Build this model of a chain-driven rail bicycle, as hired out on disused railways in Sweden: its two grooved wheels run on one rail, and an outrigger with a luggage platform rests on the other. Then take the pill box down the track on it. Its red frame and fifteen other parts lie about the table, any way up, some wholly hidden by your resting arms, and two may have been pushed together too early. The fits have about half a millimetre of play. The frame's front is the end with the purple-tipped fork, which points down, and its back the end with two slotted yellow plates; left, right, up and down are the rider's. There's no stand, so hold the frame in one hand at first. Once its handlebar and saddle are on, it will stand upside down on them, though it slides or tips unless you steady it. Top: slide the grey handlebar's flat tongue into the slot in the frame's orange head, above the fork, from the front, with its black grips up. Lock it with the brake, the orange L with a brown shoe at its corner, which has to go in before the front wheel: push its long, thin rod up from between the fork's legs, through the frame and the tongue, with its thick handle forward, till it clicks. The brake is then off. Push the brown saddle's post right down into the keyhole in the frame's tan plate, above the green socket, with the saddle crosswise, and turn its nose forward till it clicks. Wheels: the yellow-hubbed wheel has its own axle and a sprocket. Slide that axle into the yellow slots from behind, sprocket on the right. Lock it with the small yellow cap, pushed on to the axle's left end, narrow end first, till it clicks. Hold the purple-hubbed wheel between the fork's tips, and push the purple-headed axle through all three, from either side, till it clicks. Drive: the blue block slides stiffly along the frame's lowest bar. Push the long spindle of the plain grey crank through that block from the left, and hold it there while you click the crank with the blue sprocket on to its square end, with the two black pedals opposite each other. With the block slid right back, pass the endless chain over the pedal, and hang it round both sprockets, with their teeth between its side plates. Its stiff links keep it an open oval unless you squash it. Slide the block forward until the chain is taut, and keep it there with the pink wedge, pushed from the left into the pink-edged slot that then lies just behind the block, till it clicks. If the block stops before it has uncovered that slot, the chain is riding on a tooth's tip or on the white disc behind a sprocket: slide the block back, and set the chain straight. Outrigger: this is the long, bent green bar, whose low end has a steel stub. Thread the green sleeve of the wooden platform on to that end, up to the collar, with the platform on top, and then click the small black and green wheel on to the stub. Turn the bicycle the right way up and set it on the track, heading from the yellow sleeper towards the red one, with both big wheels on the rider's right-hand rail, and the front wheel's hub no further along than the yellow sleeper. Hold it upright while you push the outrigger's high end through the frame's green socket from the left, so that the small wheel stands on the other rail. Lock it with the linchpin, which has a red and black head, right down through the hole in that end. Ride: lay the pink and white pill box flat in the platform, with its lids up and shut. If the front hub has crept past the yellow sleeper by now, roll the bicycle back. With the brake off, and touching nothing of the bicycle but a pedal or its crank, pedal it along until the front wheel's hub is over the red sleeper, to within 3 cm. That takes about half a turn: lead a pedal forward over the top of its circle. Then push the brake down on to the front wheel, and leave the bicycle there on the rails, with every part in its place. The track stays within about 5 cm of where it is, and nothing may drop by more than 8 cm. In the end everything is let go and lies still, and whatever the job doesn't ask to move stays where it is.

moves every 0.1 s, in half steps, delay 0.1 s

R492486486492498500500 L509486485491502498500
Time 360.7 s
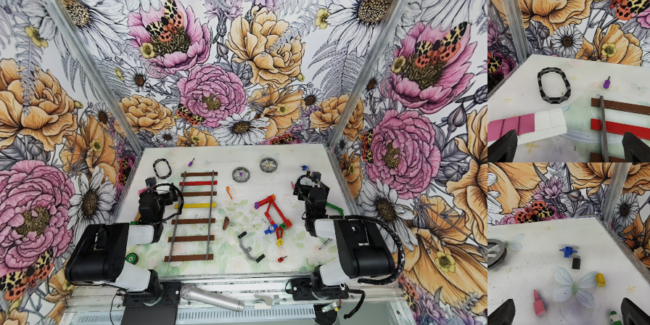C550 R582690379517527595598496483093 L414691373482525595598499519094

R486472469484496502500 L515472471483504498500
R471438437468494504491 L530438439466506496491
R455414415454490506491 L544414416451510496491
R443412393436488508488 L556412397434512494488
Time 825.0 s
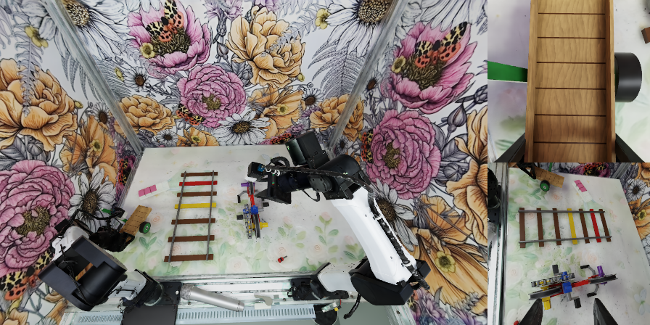C550 R517626329431569522509478597044 L387705321520588543595492471066

L563498488499504465490
L561498486499504465490
L561498486497502466490
L557498487498502469490
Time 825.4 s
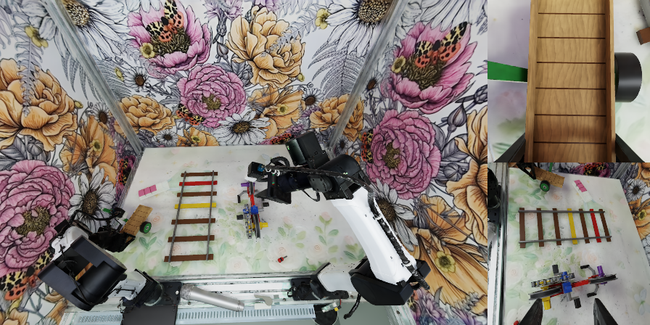C550 R517626329431569522509478597044 L389705321523587544595490470066

L548498487497502474490
L536498489497500480490
L524498490496500486490
L516498492496500491490
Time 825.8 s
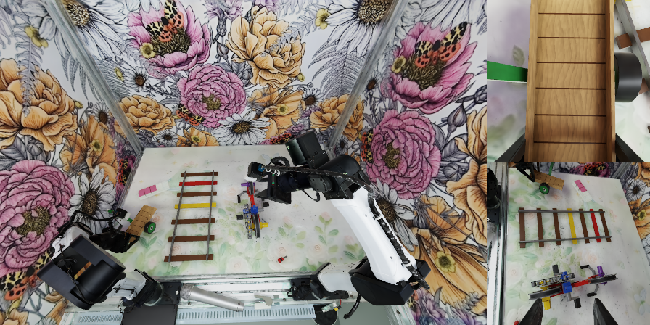C550 R517626329431569522509478597044 L394705320532584544593481469066

L509500494
L505500497
hold
hold
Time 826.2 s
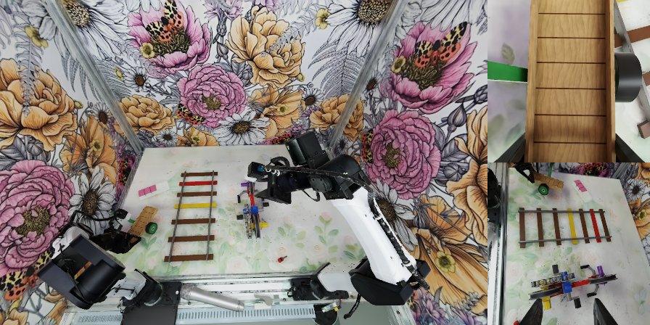C550 R517626329431569522509478597044 L396705319535584543592477469066

L496500499
R512540499509500494500 L496500499
R526582495517498485500
R537620490526496479494
R539618492538492480494
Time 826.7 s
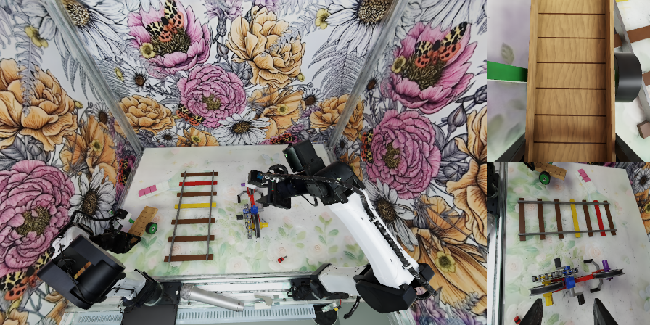C550 R519637328435573521507478597043 L396705319535584543592477469066

R537614499543492483493
R533614500543490483500
R529610501541490483500
R528606503539490484500
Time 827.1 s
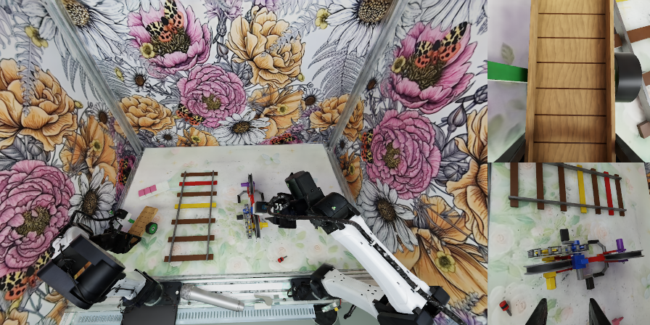C550 R527661324443577529501466594036 L396705319535584543592477469066

R526594504536492487500
R522586505532492488500
R516560504527494491500
R510540506523494494500
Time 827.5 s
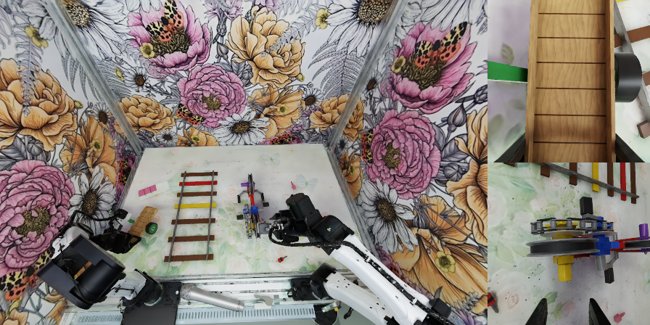C550 R533680322449578535494455589036 L396705319535584543592477469066

R502512508518496497500
R498500507514498498500
R495494505508498500500
R497496503506498500500
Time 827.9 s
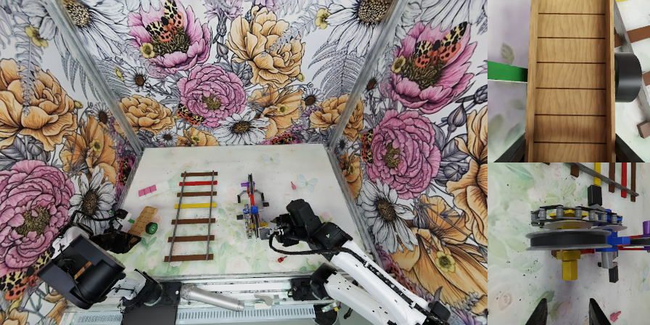C550 R534683322450577540492450586036 L396705319535584543592477469066

hold
hold
hold
hold
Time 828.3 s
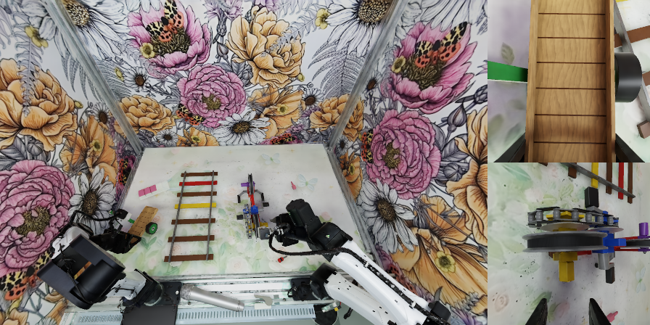C550 R533683323450576541491448585036 L396705319535584543592477469066

hold
hold
L498508501
L496516501501500504490
L496528501
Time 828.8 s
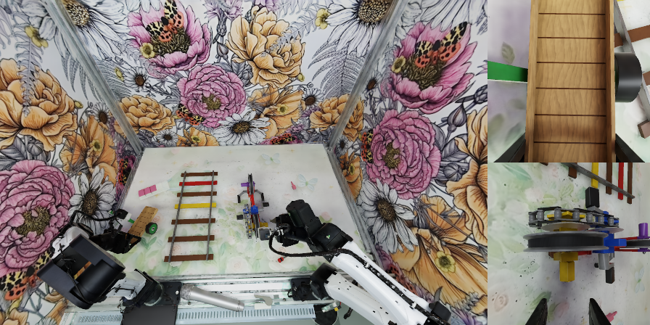C550 R533683323450576541491448585036 L395705319534584542592478469066

L499536498499498504490
L504542493
L504534493
L503528495
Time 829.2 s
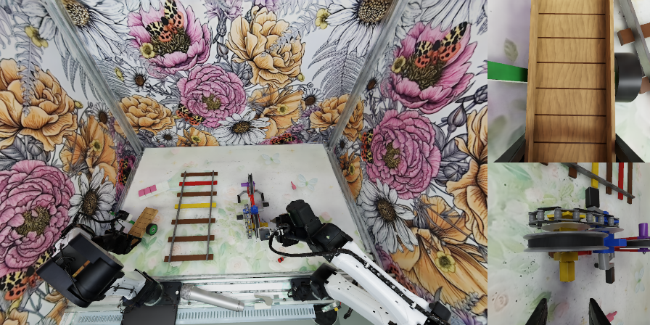C550 R533683323450576541491448585036 L394709319532584543593480469066

L503526497
L507528494
L509526494
L509524494
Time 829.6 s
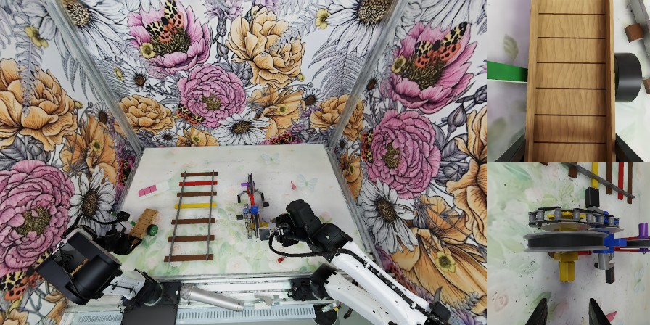C550 R533683323450576541491448585036 L394712320532585543593481469066

L509522494
L509518494
L511516493
L511512493
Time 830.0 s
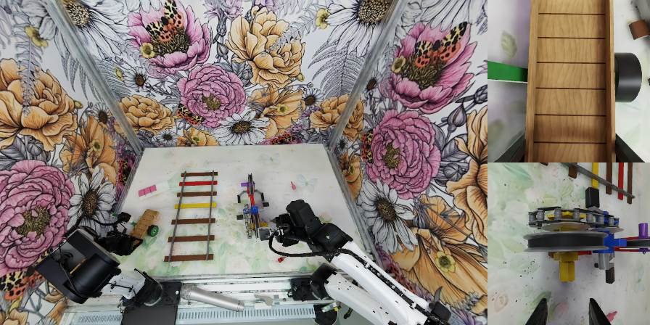C550 R533683323450576541491448585036 L393714320531585543593481469066

L511512493
L513510493
L513510493
L511508493
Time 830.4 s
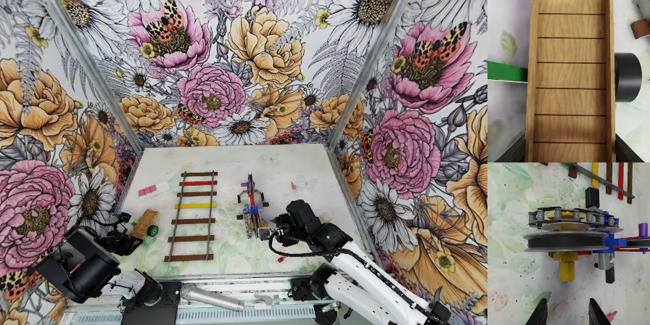C550 R533683323450576541491448585036 L394714320531585543593481469066

L505504497
hold
hold
hold
R499502498 L500504500501500502529
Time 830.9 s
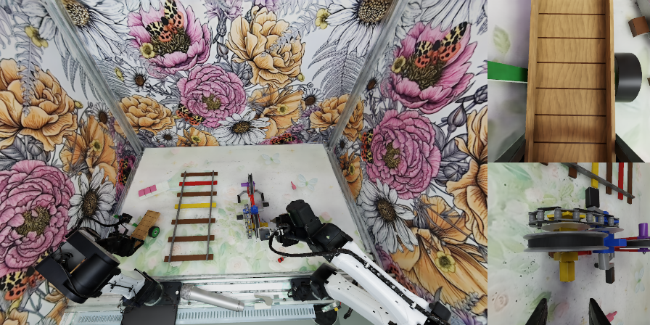C550 R533683323450576541491448585036 L395715319532585542593480470066

L500506500501500502529
L500504500501500502525
R502500499502500499500
L500500500
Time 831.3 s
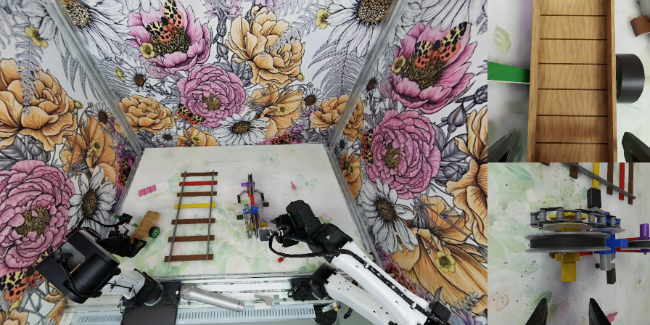C550 R533683322449576541490448585036 L394715319531585543593481470093

L500496500
L500496500
L500496500
L497486495
L493478489
